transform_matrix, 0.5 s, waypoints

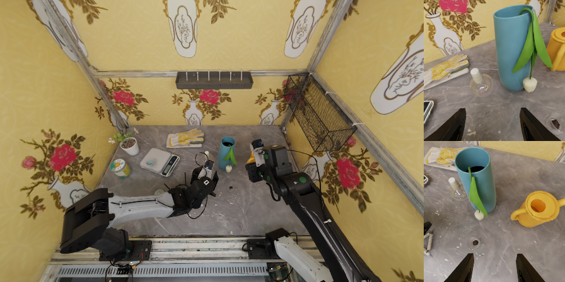R 268 -230 242, 67 19 -72, 27 -96 0, 46. L 290 -41 164, 89 -27 -37, -35 -92 -16, 61. Camera -60 -59 800, 64 0 -77, -1 -100 -1
right matrix: 0.694 0.273 0.666 0.268 0.194 -0.962 0.192 -0.230 0.693 -0.004 -0.721 0.242; gripper: 0.046
left matrix: 0.300 -0.354 0.886 0.290 -0.276 -0.921 -0.274 -0.041 0.913 -0.163 -0.374 0.164; gripper: 0.061

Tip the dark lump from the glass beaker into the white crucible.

right matrix: 0.694 0.272 0.666 0.268 0.194 -0.962 0.191 -0.230 0.693 -0.004 -0.721 0.242; gripper: 0.045
left matrix: 0.128 -0.444 0.887 0.227 -0.031 -0.895 -0.444 -0.124 0.991 0.030 -0.128 0.100; gripper: 0.062
